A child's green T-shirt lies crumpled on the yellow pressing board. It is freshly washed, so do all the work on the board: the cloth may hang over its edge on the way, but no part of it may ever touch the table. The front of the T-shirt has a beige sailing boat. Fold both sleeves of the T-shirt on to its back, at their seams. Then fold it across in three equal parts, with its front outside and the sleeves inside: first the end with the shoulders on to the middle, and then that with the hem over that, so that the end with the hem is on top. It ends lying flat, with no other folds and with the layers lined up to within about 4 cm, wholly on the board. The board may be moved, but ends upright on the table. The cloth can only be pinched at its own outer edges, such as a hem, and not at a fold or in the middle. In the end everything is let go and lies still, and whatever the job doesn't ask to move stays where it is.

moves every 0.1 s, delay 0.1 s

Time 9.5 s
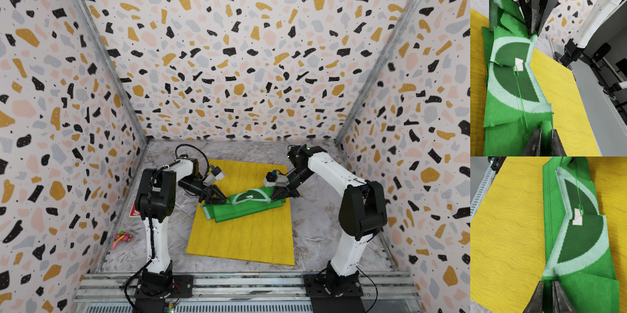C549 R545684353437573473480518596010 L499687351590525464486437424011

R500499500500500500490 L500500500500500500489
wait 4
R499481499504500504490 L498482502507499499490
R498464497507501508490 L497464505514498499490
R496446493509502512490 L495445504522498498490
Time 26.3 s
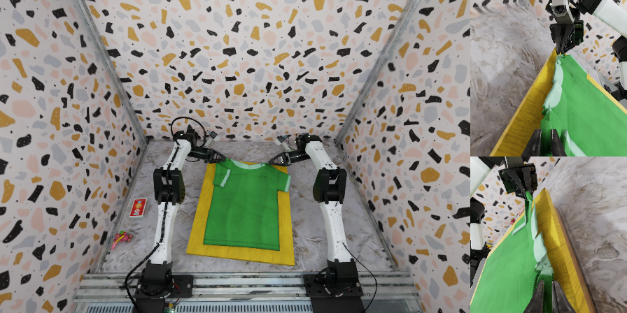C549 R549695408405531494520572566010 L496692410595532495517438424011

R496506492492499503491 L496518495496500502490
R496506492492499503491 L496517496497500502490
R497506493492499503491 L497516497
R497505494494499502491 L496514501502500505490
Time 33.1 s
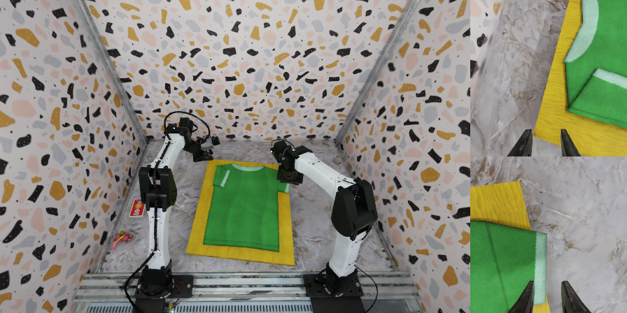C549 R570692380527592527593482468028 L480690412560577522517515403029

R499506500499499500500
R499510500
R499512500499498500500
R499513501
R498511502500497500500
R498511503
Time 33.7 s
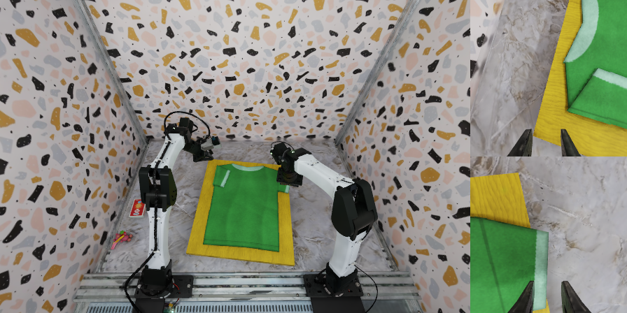C549 R570695379527593526593481469028 L480690412560577522517515403029

R498511503
R498509503
R498507502
R499505502
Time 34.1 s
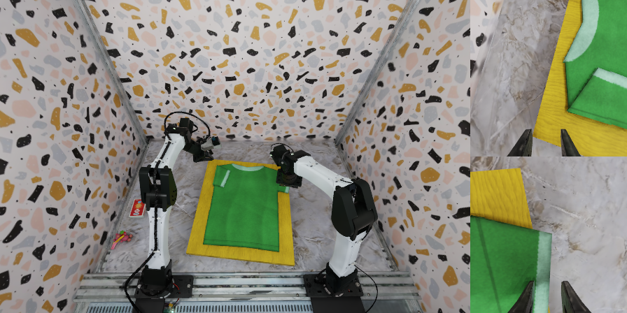C549 R570697380527593527594482470028 L480690412560577521517514402029

R499505501500498499485
R499504500499499499485 L500498500
R499504500499499499493
R499502501
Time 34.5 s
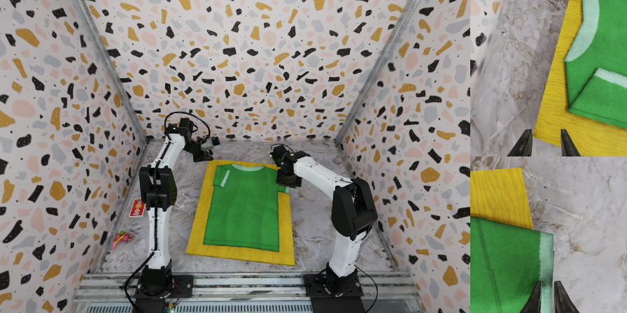C549 R570698380526593527594482471014 L480691413560577522517514402029

R499502501
R499502501
R500502501499500500485
R500502501500500500485
R500501501500500500489
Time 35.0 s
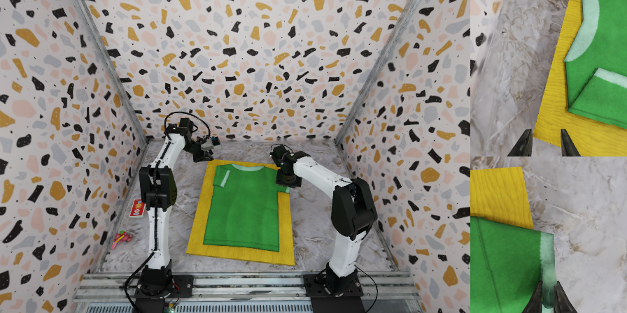C549 R570698380526593527594481471011 L480691413560577522517514402029

R499501501500500500489
R499501501500500500489
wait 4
R498487499504498499490
R495474499508497499490
R491462500511495500490
R486451500513493502490
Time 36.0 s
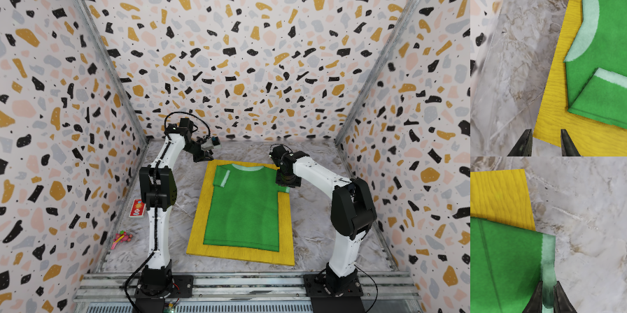C549 R569698380527592528594481472011 L480691413560577522517514402029

R481445502514492504490
R477445504514491506490
R471456504511490503490
R467466502508490501490
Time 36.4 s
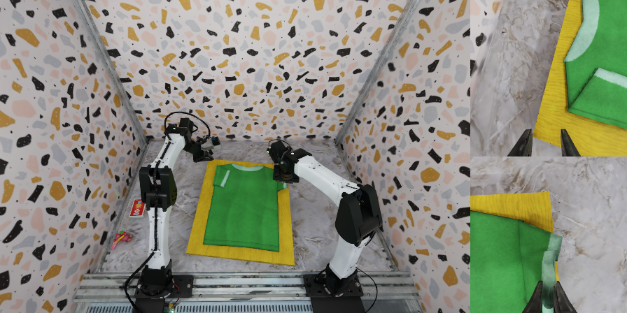C549 R562687381521589539597487478011 L480691413560577522517514402029

R467479502504491491490
R470493502501494481490
R479510501498497469490
R488518498496499462490
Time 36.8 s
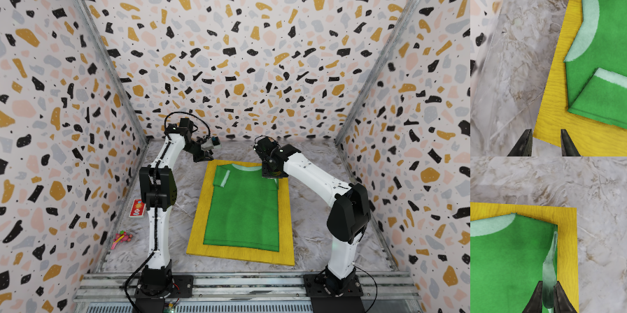C549 R549682383523586545597480489011 L480691413560577522517514402029

R498519496497501458490
R503516497499503457490
R510505496501503469523
R513500493500503481523
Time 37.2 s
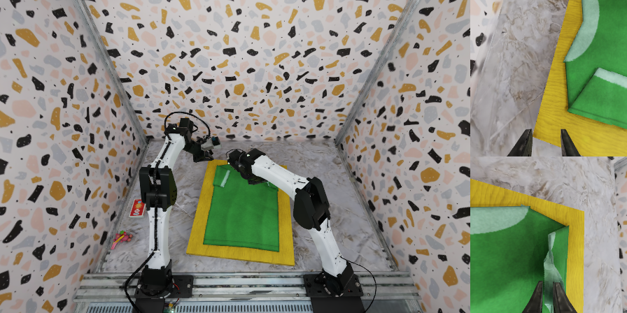C549 R542691385552573543583445493013 L480691413560577522517514402029

R514494492500503491518
R511487496502502495500
R509487497503502496500
R507488498503501497500
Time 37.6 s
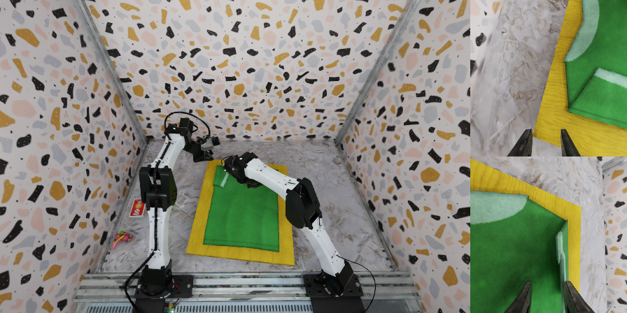C549 R543693383560569541577437494033 L480691413560577522517514402029

R502479496504499499500
R496469494505496502500
R494463495505493505500
R491457495505489507500
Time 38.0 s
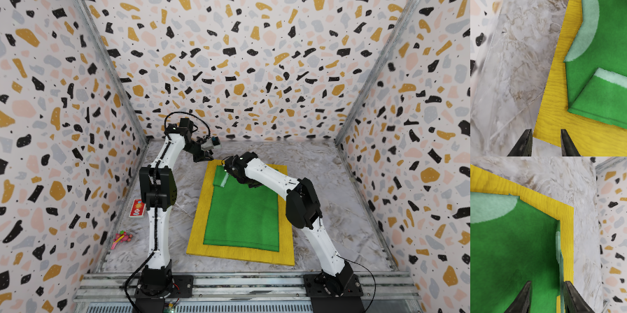C549 R544690383561567543576435492033 L480691413560577522517514402029

R492466502502480509495
R493479510499472511495
R493492520496464514500
R489498530495459519500
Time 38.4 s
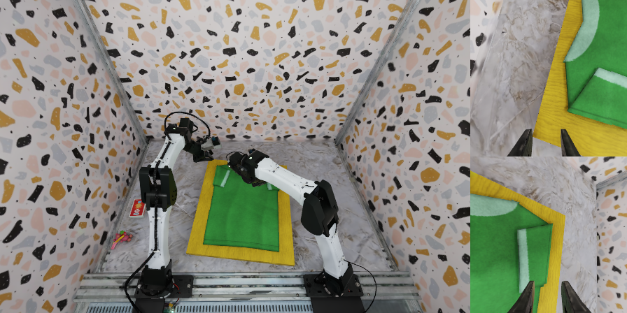C549 R545682381549570552579439507028 L480691413560577522517514402029

R486499537495456521500
R479499538496452523500
R474501537497449524500 L512502497
R472503534499447524500 L523504494
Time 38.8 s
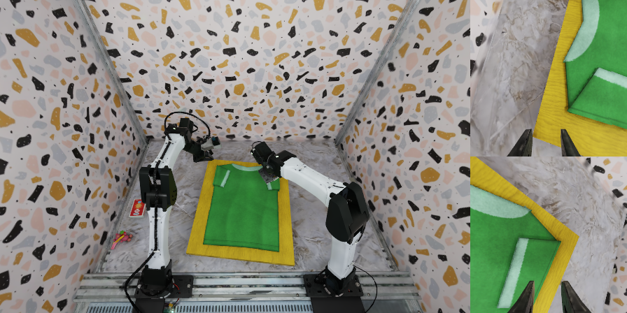C549 R550685389519582554580455539028 L480691412560577521517514402029

R472504533500446525500 L534504493
R473503531502445526500 L540500494
R472505530503445526500 L540498497503499500500
R473512528502445525500 L536498499503497500500
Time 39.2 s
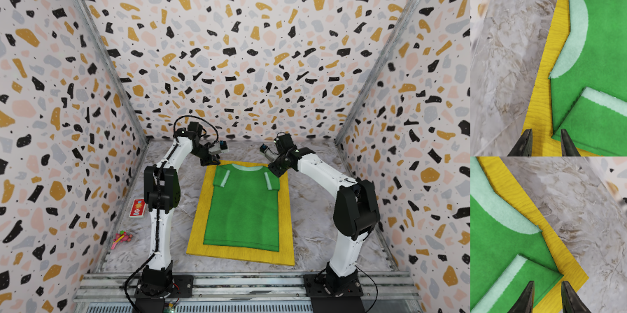C549 R552689398481585548566474571028 L490694408559578518514512402029

R471505519503457520500 L523497503503497499500
R472494507505469516500 L511497505502497499500
R474486497506480512500 L502495506502497499500
R477487497505486509500 L500495505502497500500
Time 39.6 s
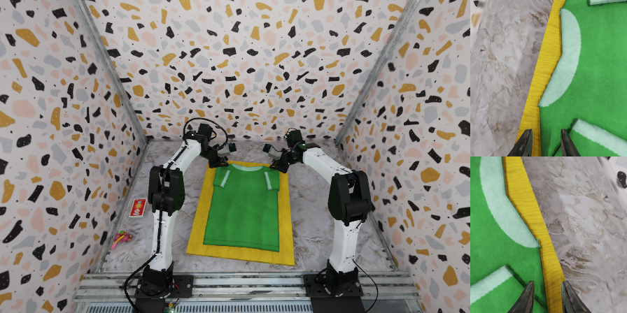C549 R551695405455582536544484589028 L498695407560578519514512402029

R481489499504490508500 L500496505
R483489500504492507500 L500496504
R486490501504493506500 L499496503
R489491502503495505500 L499496502
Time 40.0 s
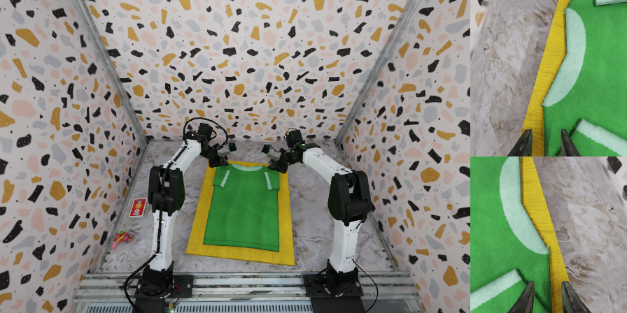C549 R548694404450580534538485591028 L498695408559578520516513402029

R493493503503497503500 L500498500
R497496503
hold
hold
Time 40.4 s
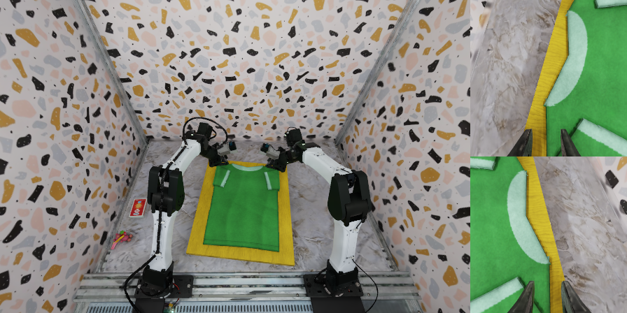C549 R546691404446576534535483592028 L498694408559578522517514402029

R501502500
R501502499
R501502499
R501502499
R501502499
R501502499
R501502499
R501502500
R501502500
R502502500
R501502500
R501502499
R501502499
R500507500 L501505501500502500500
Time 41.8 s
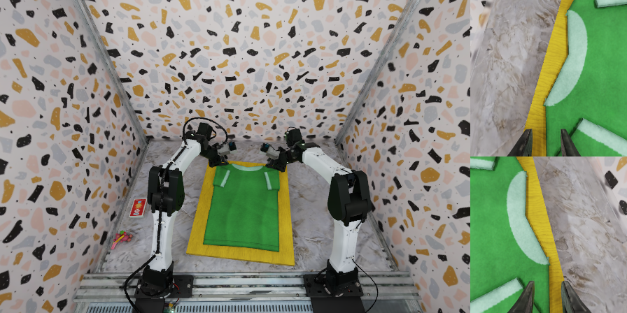C549 R546691404446577535535483592028 L498694408559578522517514402029

R499511501 L502509501
R498513501 L503511502500503500500
R498515501 L504514502500504500500
R498516501 L504517502499504500500
